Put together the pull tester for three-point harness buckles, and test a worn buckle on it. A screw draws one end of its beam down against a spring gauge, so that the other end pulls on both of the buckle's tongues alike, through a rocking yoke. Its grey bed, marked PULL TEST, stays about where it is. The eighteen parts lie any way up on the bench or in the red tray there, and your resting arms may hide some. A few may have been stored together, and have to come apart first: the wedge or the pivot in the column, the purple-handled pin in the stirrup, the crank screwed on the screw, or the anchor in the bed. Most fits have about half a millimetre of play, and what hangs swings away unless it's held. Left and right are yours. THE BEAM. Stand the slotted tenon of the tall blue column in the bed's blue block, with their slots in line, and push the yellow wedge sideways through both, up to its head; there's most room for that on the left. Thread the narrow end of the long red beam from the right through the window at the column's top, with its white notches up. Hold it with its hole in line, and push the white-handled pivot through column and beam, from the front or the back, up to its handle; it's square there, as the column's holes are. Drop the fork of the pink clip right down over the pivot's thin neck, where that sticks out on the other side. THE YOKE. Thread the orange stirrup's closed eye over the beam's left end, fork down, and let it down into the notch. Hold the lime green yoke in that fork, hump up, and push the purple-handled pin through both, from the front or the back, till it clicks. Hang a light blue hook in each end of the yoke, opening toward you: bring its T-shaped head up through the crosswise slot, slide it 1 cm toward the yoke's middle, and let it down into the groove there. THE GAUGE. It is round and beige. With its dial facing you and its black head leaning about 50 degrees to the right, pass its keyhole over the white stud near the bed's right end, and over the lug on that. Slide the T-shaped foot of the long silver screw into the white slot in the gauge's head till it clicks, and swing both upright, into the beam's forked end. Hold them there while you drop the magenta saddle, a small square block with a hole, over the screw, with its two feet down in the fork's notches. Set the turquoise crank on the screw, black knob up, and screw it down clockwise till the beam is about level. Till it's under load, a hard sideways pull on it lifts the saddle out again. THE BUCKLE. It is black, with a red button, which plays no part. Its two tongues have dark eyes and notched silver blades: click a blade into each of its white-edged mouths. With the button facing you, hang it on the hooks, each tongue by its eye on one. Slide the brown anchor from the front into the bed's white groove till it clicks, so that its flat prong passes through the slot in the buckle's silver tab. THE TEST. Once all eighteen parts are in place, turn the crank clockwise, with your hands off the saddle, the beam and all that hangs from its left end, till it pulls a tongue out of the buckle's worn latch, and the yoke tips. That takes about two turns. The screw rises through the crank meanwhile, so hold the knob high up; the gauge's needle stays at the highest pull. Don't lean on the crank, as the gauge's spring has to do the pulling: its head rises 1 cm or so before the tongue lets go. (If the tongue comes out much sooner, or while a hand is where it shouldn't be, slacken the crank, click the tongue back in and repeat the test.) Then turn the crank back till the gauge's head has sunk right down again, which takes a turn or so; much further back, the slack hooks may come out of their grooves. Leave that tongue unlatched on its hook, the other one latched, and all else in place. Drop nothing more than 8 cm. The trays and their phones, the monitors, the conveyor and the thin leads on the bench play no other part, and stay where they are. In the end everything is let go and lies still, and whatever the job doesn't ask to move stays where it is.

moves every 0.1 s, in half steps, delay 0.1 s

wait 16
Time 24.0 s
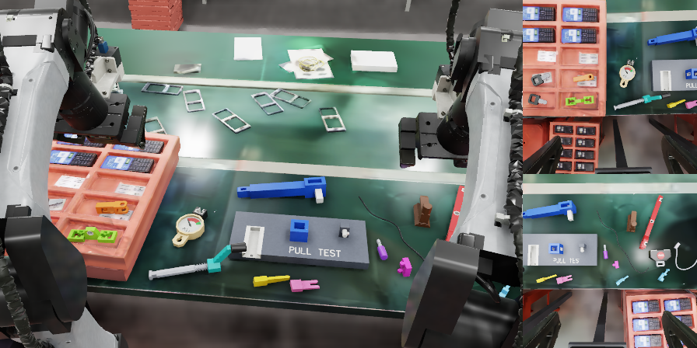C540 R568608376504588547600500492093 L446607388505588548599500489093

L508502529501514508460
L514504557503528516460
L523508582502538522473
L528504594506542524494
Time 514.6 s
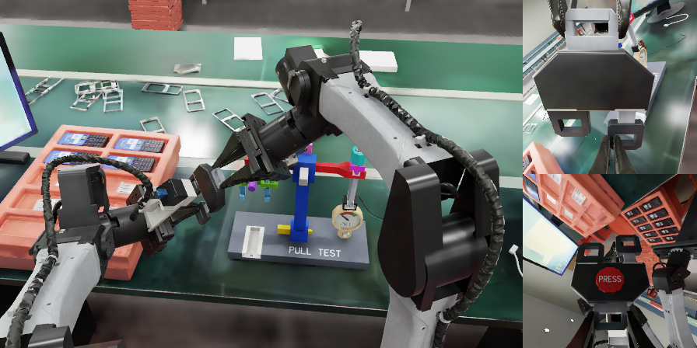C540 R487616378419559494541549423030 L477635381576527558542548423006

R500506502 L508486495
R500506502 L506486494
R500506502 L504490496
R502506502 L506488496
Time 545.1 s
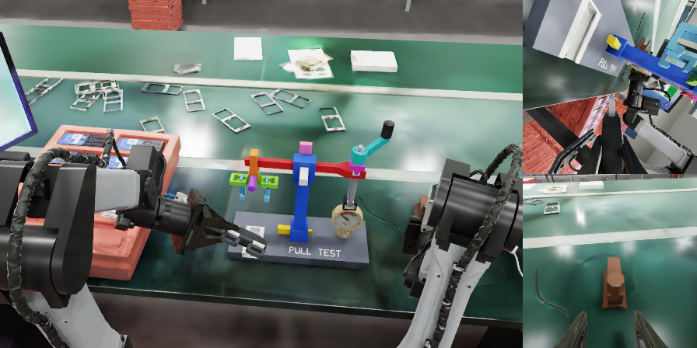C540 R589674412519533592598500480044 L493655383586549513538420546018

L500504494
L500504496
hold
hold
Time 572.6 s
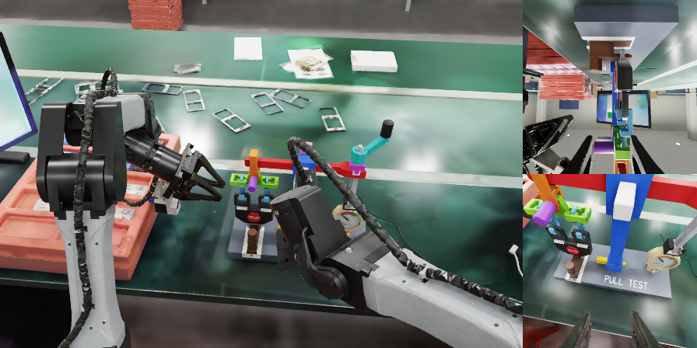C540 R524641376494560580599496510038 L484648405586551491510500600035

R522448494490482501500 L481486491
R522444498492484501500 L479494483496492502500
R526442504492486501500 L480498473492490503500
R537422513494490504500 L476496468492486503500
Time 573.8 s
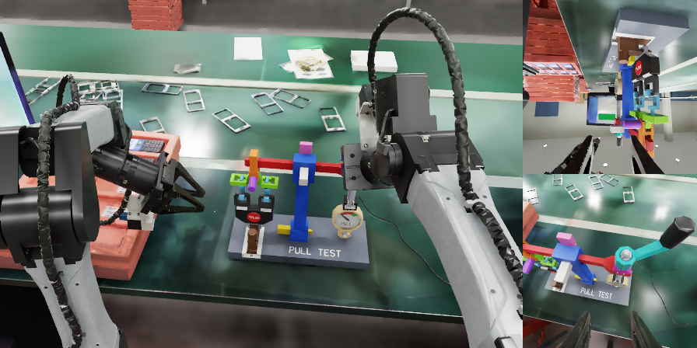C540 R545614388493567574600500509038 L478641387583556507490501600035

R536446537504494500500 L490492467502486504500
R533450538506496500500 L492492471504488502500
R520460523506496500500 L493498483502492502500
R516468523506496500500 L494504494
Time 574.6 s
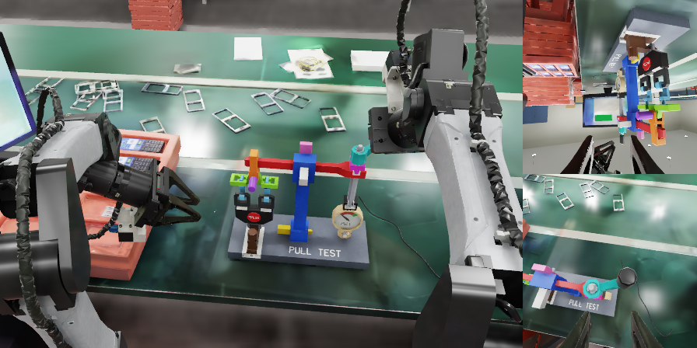C540 R554610396494568573600500508038 L478638382581557514485497599035

R509474517508498501500 L496508504
R509478513506498500500 L498508504
R513480517 L498508502
R513482519506500500500 L500506502
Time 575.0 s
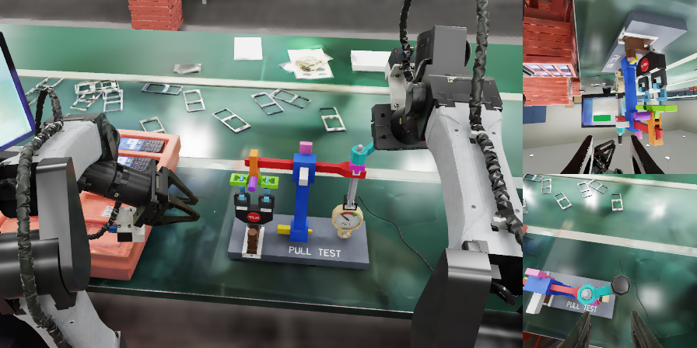C540 R555610398494568573600500508038 L477639382581557514484498599036

R513482519
R509478515506500500500
R509474513508500501500
R505472508508498501500
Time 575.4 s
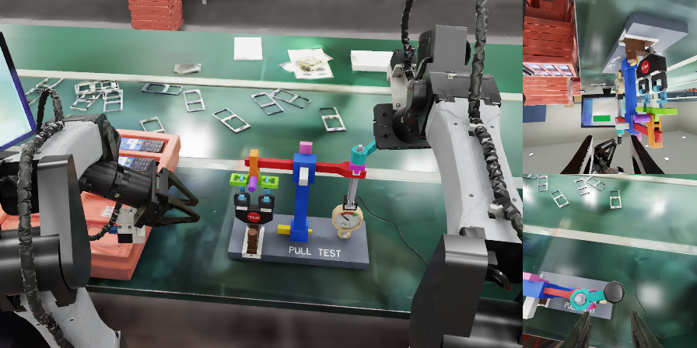C540 R556611400495570572600500507038 L477639382581557514484499599036

R506474506508498501500
R504474506508498501500
R504476506508498501500
R502480504506498500500
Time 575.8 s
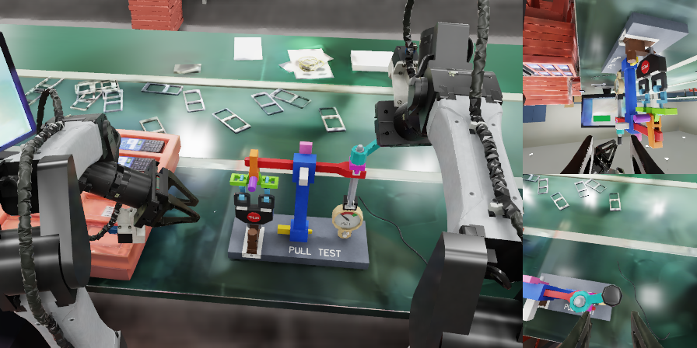C540 R557609400494568573600500507038 L477639382581557514484499599036

R502488502
R500492502
hold
hold
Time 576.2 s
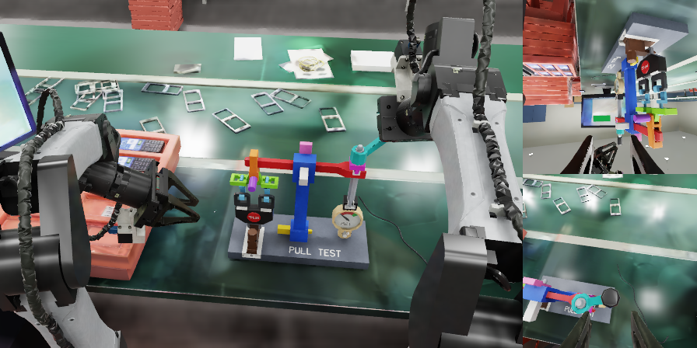C540 R557608401494567574600500508038 L477639382581557514484499599036

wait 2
R497508510
R497514518
R496518524
R497518522
R497514520502502498500
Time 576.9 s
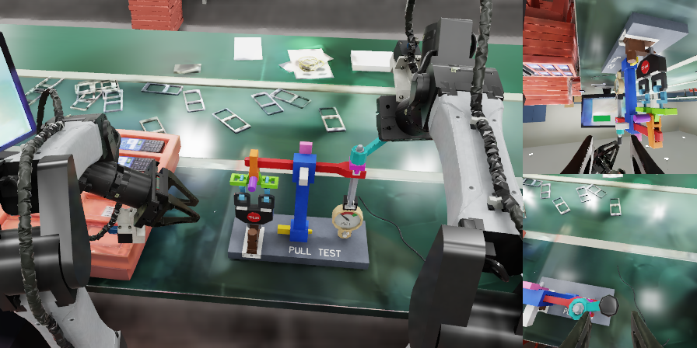C540 R557609403494567574600501508038 L477639382581557514484499599036

R495514520504502498500
R497516516
R499524514
R497528510496502500500
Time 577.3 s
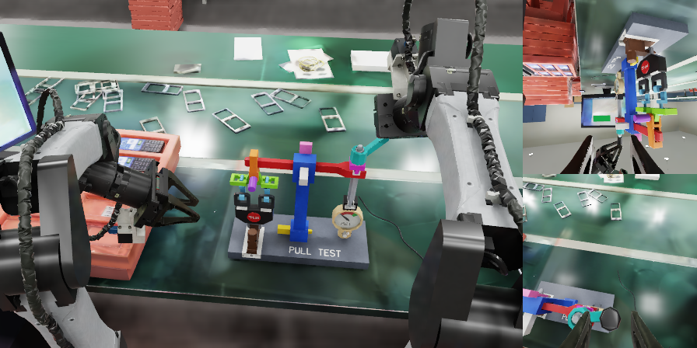C540 R557609406493565576600500509038 L477639382581557514484499599036

R497526508
R498524504
R498520502
R498518500
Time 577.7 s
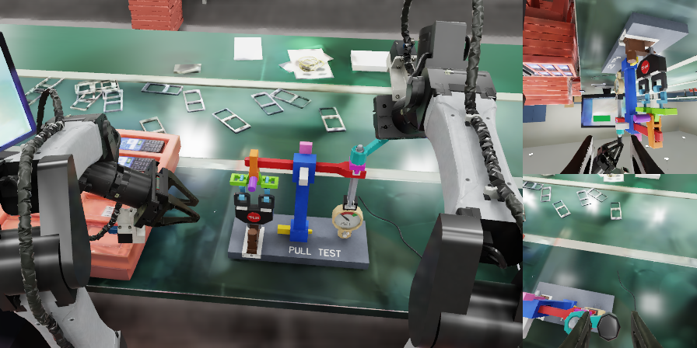C540 R557610406493566575600500509038 L477639382581557514484499599036

R496518500
R496518500
R498514500
R500506500
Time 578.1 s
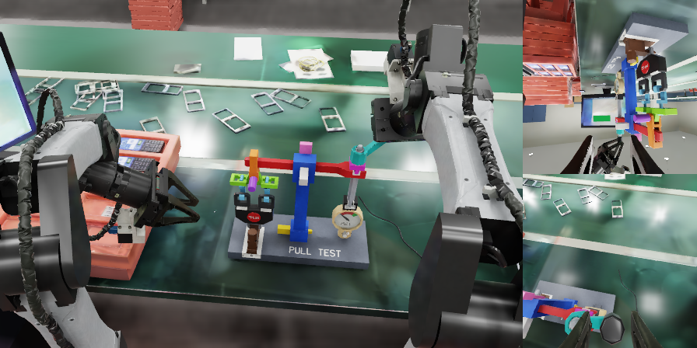C540 R556612406493567574600500509038 L477639382581557514484499599036

hold
hold
hold
R500500500500500500462
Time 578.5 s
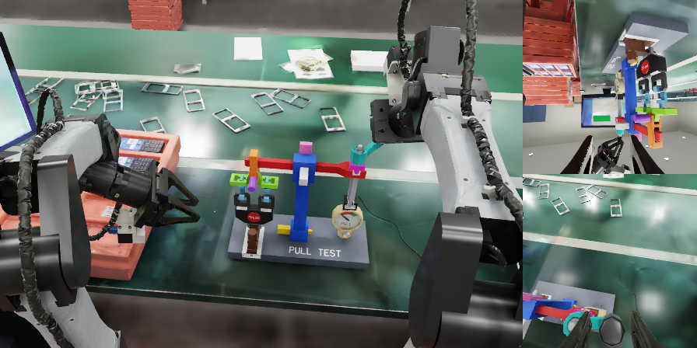C540 R556613406494567574600500508038 L477639382581557514484499599036

R500500500500500500462
R500500500500500500483
R500500500500500500483
R500500500500500500483
hold
R501500492
R501502484498500502490
R498502470
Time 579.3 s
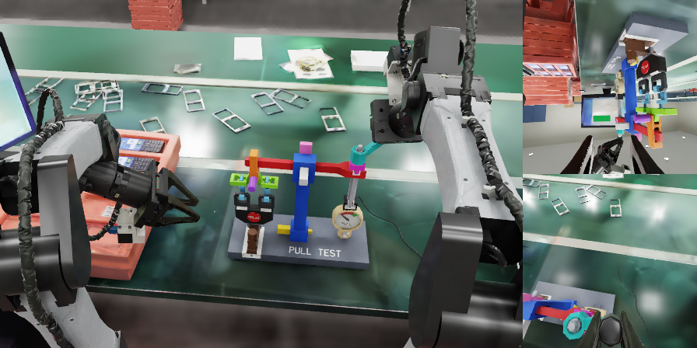C540 R556613407494566574600500508018 L477639382581557514484499599036

R495504456496502504490
R489504449
R481504449496502504490
R473502452496500506490
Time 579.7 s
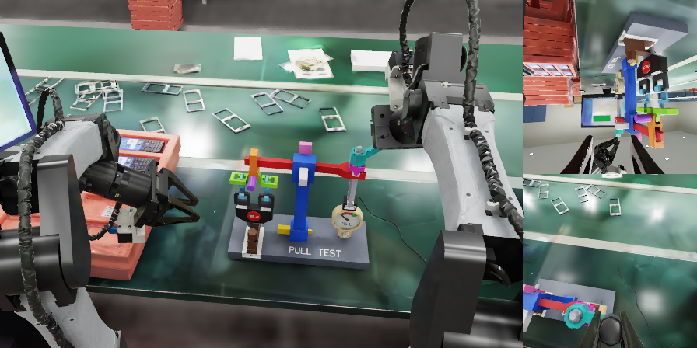C540 R555613401495566575600500507018 L477639383581557514484499599036

R465500456496500506490
R458496465498500506490
R454494471499500508490
R449490481503498508490
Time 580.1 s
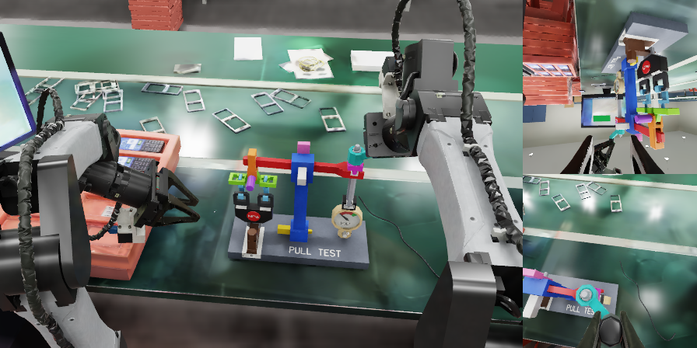C540 R551613396497567575600498505019 L477639383581557514484499599036

R445486488505498510490
R442482500507496511490
R443478510509498511490
R446474522511498511490
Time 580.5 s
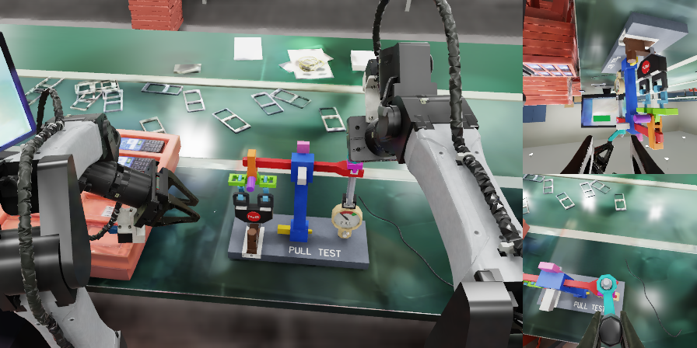C540 R544613395497567574600498506019 L477639383581557514484499599036

R448472529511496511490
R464470532511498509490
R474470532512500507490
R480472531512500505490
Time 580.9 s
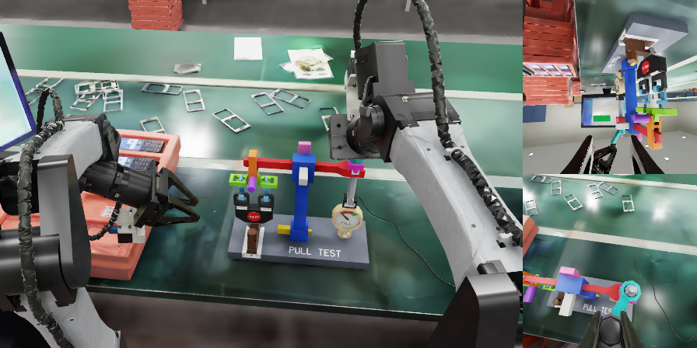C540 R539613397494566575600500508019 L477639383581557514484499599036

R482472529512500505490
R484472531512500505490
R482474531510498505490
R482476531508498505490
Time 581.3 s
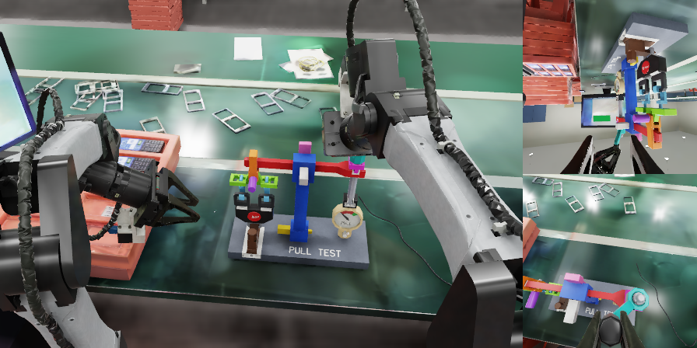C540 R537613400494566575600500508019 L477639383581557514484499599036

R484478529508498505490
R489478521508498505490
R491478513508498505490
R491478511508498505490
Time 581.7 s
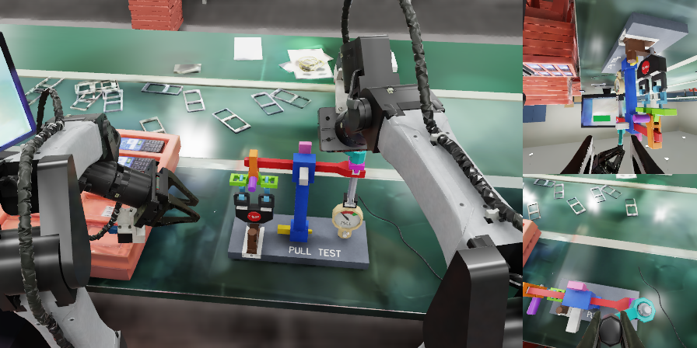C540 R536613402494566575600500508019 L477639383581557514484499599036

R491478511508498505490
R491478511508498505490
R491478511508498503490
R493478510508498503490
R493480508508498503490
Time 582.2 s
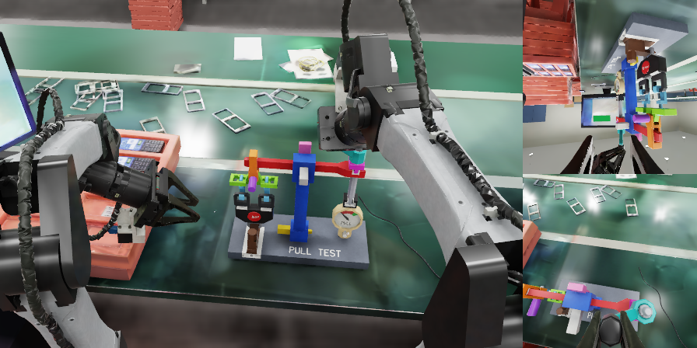C540 R535613402494566575600501508019 L477639383581557514484499599036

R496480506508498503490
R496480506508498503490
R496480506508498503490
R498482506508500501490
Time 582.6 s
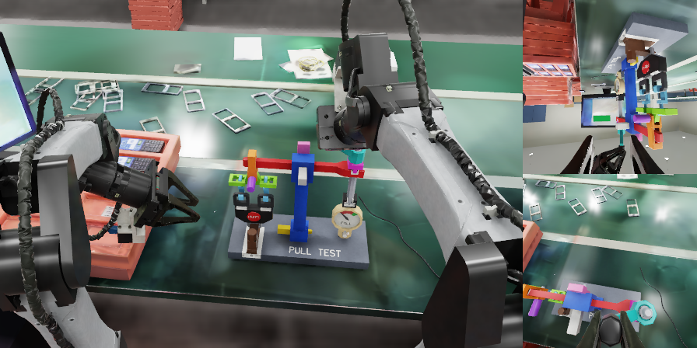C540 R535613402493566575600501508019 L477639383581557514484499599036

R498482506506500500490
R500482506506500500490
R500482504506500500490
R500484504506500500490
R500484504506500500490
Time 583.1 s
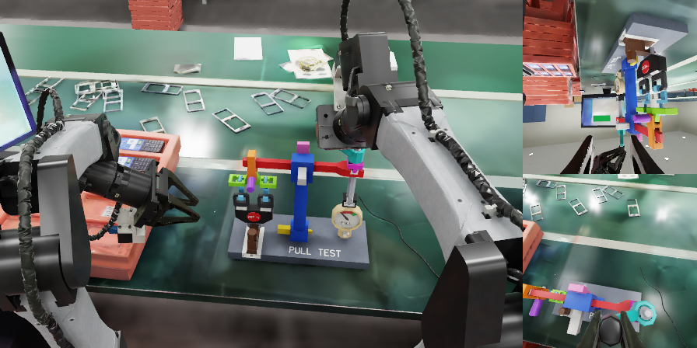C540 R535612402493566575600501509019 L477639383581557514484499599036

R500484504506500500490
R500486504506500500490
R500486504506500500490
R500486504506500500490
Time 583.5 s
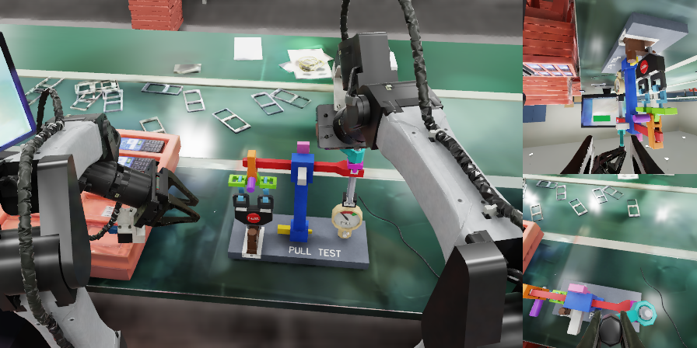C540 R535612403493566575600501509019 L477639383581557514484499599036

R500486504506500500490
R500488504
R500488504
R500488504
R505492514502502498490
R508496525500504494490
R515498539501506492490
R521498548501506492490
R531500550503506492490
R539500549503506490490
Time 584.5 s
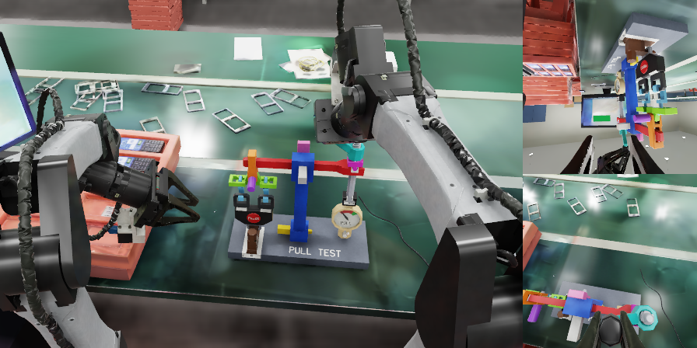C540 R534612407494567574600500508019 L477639383581557514484499599036

R549502541501506490490
R558506536499506486490
R566508529497506486490
R573512523495508486490
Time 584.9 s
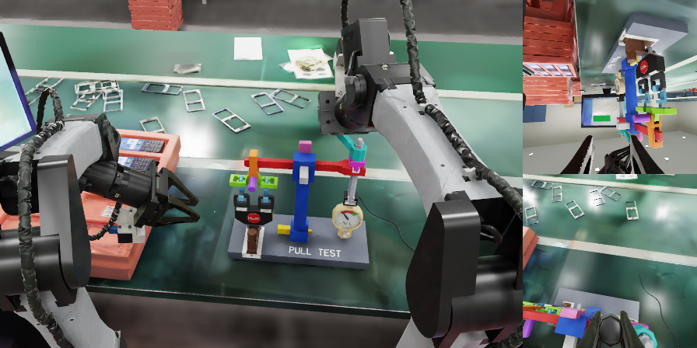C540 R539612413493567574600501508018 L477639383581557514484499599036

R574516509493506485490
R576520499491506483490
R577524489489506485490
R573528481485504487490
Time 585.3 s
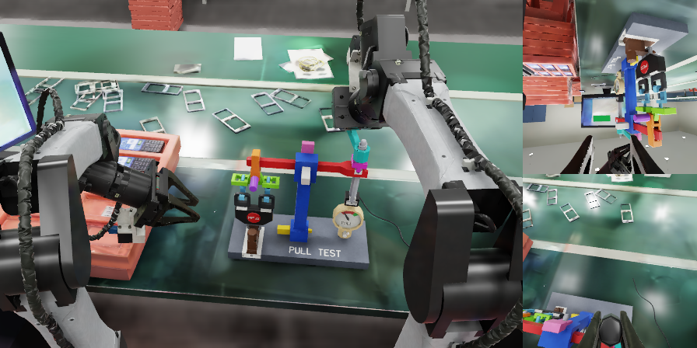C540 R544612415494567574600501507018 L477639383581557514484499599036

R560528478485504487490
R556530472483506489490
R546530467483506491490
R543532463482506495490
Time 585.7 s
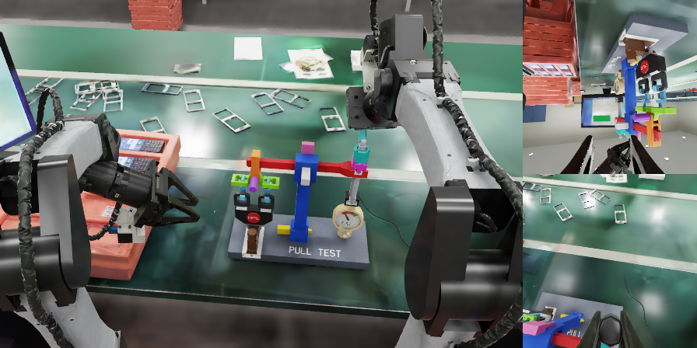C540 R549612415495567574600499508019 L477639383581557514484499599036

R543532461482506495490
R545530459482508495490
R549528459482512493490
R551526457484512493490
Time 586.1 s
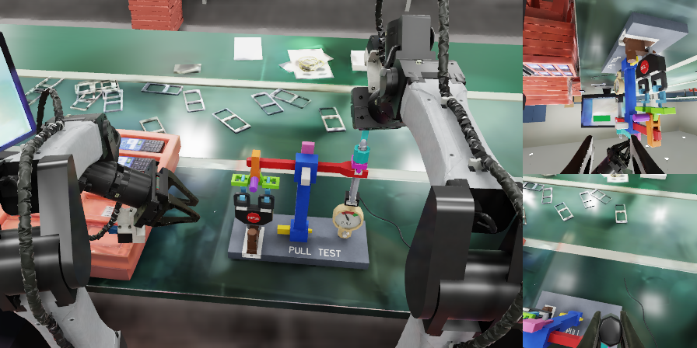C540 R550612415493567574600500509018 L477639383581557514484499599036

R549526457485512491490
R543526459485512491490
R539526461485512491490
R539526461484512493490
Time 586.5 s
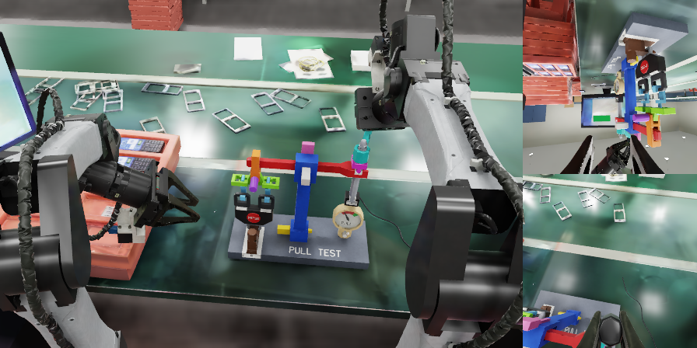C540 R552612414494567574600500508019 L477639383581557514484499599036

R539526461484512493490
R539526461485512491490
R535526464486510493490
R520524473488506495490
R517526479488506495490
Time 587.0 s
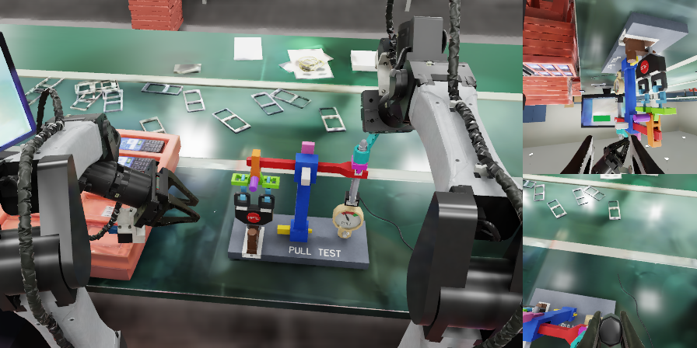C540 R554612412497568574600498506018 L477639383581557514484499599036

R515526483488506495490
R515524485488506497490
R513524487488506497490
R513522489488504497490
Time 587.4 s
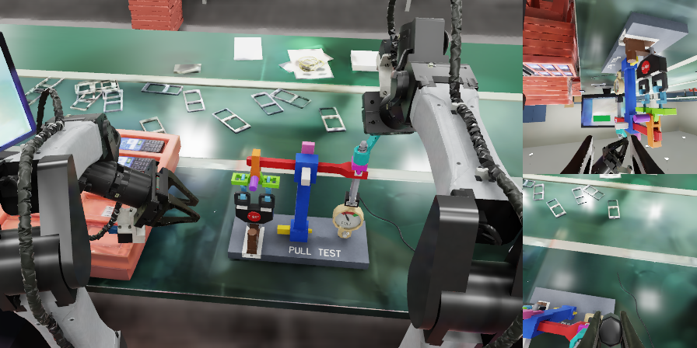C540 R554612411497568573600499506018 L477639383581557514484499599036

R513522489488504495490
R511522489488504495490
R504544470480500501490
R499568452470496504490
R497568452470496504490
R494566443470494506490
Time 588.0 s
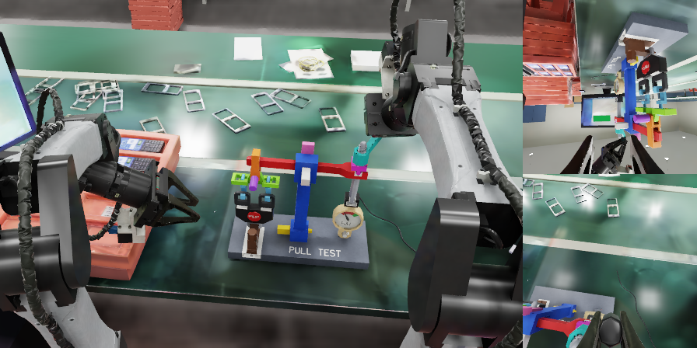C540 R556613408498569573600499504018 L477639383581557514484499599036

R486564443471490510490
R476562440473490514490
R470558434473488516490
R456554433475488516490
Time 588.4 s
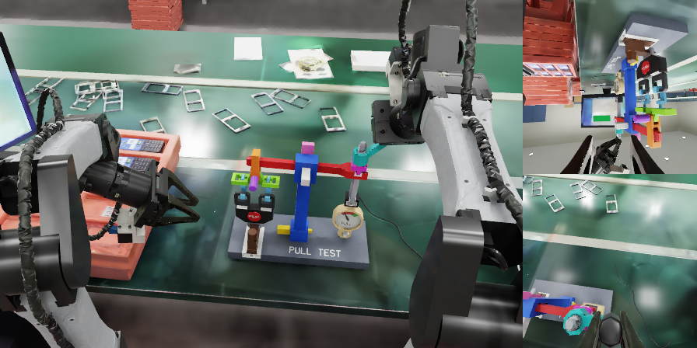C540 R557613403497569573600499505018 L477639383581557514484499599036

R446548438479486519490
R439540452485488519490
R429532457487486521490
R418520464491484519490
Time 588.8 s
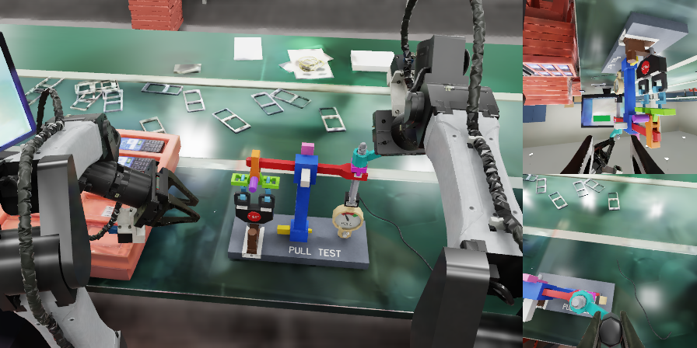C540 R555613397496568573600500506019 L477639383581557514484499599036

R409510476497482520490
R415508486497482522490
R417510488494480524490
R415510488494476526490
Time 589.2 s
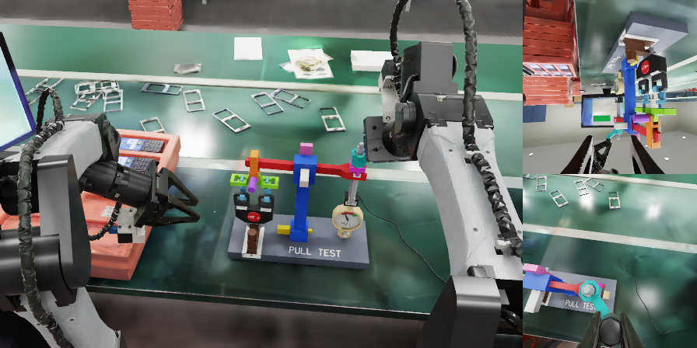C540 R552613395499567574600497505019 L477639383581557514484499599036

R415510486494474526490
R417510486494474526490
R419510488494474528490
R421510489492474528490
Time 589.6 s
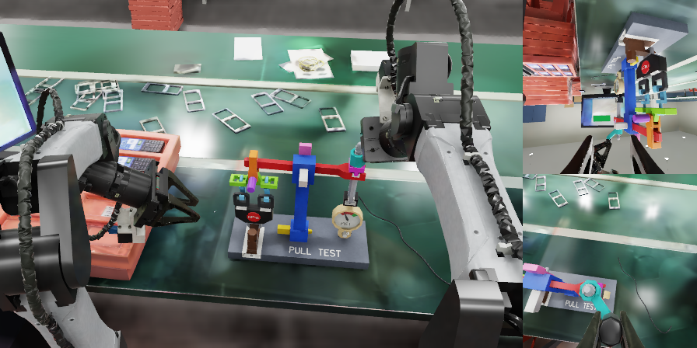C540 R552613395499567574600496505019 L477639383581557514484499599036

R421510489494474528490
R421510489494474528490
R421510489494474528490
R421510489492474528490
R421510489492474528490
R441532482478480527490
R460556475462486525490
R460556475462486525490
R441544480470484526490
R423532481478482525490
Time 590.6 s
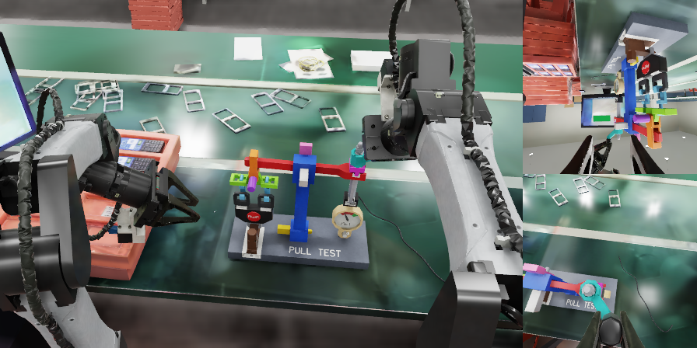C540 R552613395498569573600498504019 L477639383581557514484499599036

R411520488486482523490
R404508495492482524490
R397498507498480524490
R392488519504480524490
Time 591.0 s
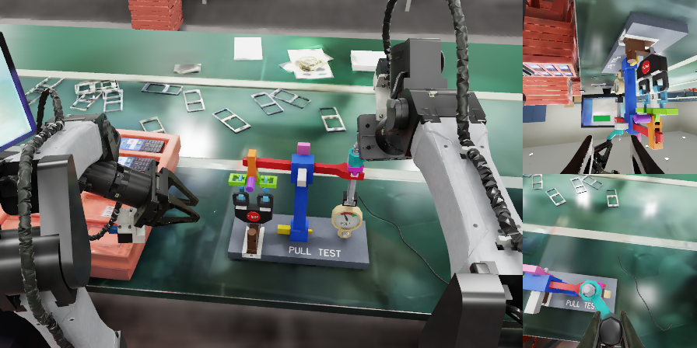C540 R550612395502569573600495502019 L477639383581557514484499599036

R388476530510478527490
R383468544514474527490
R384464552516472525490
R382462556518468525490
